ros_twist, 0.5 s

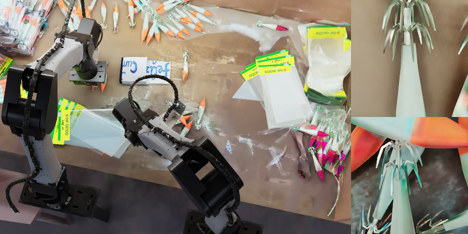R 222 -11 21, 26 -15 -95, -48 -87 0, 37. L 342 228 18, -2 0 -100, 15 -99 0, 14. Camera -75 -114 1168, 30 6 -95, 21 -98 0

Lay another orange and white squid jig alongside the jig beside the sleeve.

right_twist: {linear: {x: 0.001, y: 0.000, z: -0.001}, angular: {x: 0.00, y: 0.00, z: 0.00}}
right_gripper: {position: 0.037}
left_twist: {linear: {x: 0.000, y: 0.002, z: -0.001}, angular: {x: 0.00, y: 0.00, z: 0.00}}
left_gripper: {position: 0.007}
